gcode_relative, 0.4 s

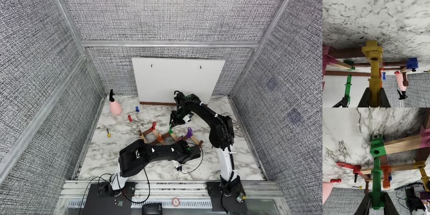R 357 -12 118, -17 49 -86, -95 -33 0, 19. L 212 11 84, 59 30 -75, -44 90 1, 14. Camera -124 59 886, 64 0 -77, 0 -100 0

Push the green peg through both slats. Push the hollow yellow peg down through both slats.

T1 G91 G1 X0.0 Y0.0 Z0.0 A0.0 B0.0 C0.0 S5.9
T2 G91 G1 X0.4 Y-0.9 Z-4.3 A0.3 B0.3 C0.0 S0.0
